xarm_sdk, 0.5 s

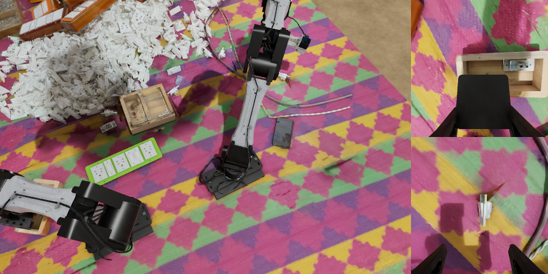R 296 -554 86, -25 -25 -93, -64 77 -4, 74. L 125 384 109, 9 33 -94, 83 -55 -11, 57. Camera -197 4 864, 38 -19 -91, -45 -90 1
right.set_servo_cartesian([296.0, -553.7, 86.2, -177.8, -20.7, -141.0])
right.set_gripper_position(661)
left.set_servo_cartesian([125.2, 384.1, 108.7, -173.2, -19.0, 54.3])
left.set_gripper_position(514)

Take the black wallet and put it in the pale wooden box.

right.set_servo_cartesian([284.7, -551.9, 82.4, -180.5, -24.7, -140.7])
right.set_gripper_position(669)
left.set_servo_cartesian([117.6, 382.6, 107.6, -172.1, -17.8, 54.4])
left.set_gripper_position(379)
